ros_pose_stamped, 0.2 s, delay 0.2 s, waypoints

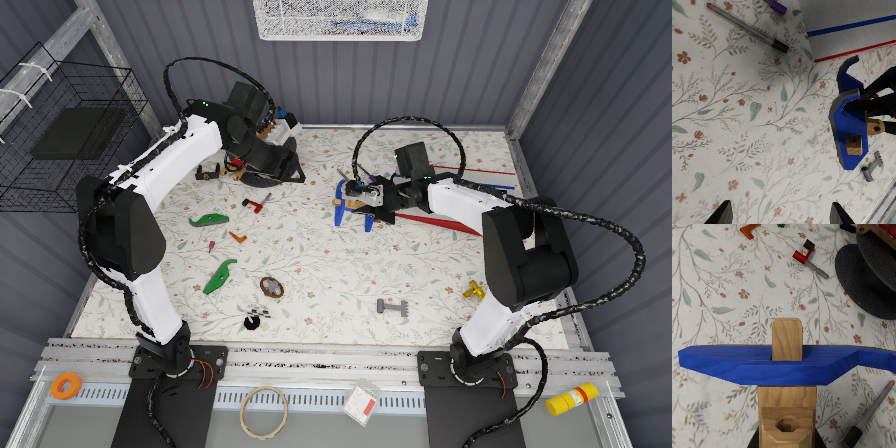R 338 -73 118, 24 74 -62, 94 -2 33, 22. L 363 74 194, 15 -57 -81, -52 -74 43, 55. Camera -189 -47 818, 56 3 -83, 3 -100 -1
right_pose: {position: {x: 0.3379, y: -0.0731, z: 0.1178}, orientation: {x: -0.594, y: -0.678, z: -0.397, w: 0.174}}
right_gripper: {position: 0.0216}
left_pose: {position: {x: 0.3635, y: 0.0742, z: 0.1945}, orientation: {x: 0.920, y: -0.237, z: 0.151, w: 0.271}}
left_gripper: {position: 0.0549}

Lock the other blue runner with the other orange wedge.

right_pose: {position: {x: 0.3383, y: -0.0737, z: 0.1175}, orientation: {x: -0.594, y: -0.679, z: -0.394, w: 0.176}}
right_gripper: {position: 0.0000}
left_pose: {position: {x: 0.3546, y: 0.1332, z: 0.1486}, orientation: {x: 0.943, y: -0.282, z: 0.114, w: 0.137}}
left_gripper: {position: 0.0553}
